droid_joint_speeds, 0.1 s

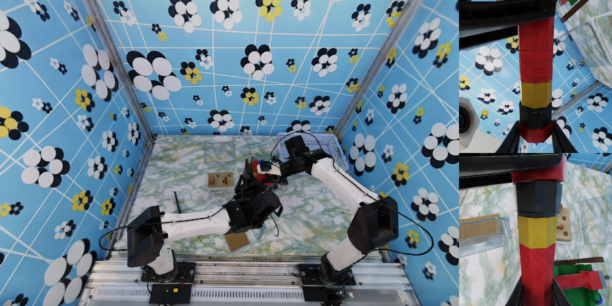R joints 21 94 81 -53 -43 -72, 310 -65 210, 5 74 -67, 97 12 20, 26. L joints -70 89 64 -5 -74 101, 281 11 276, 98 11 -13, -18 63 -75, 29. Camera -124 65 896, 64 1 -77, 1 -100 0

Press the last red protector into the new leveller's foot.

[-0.01, 0.01, 0.01, -0.01, 0.00, -0.01, 1.00, 0.00, -0.02, 0.00, -0.01, 0.00, 0.00, 1.00]
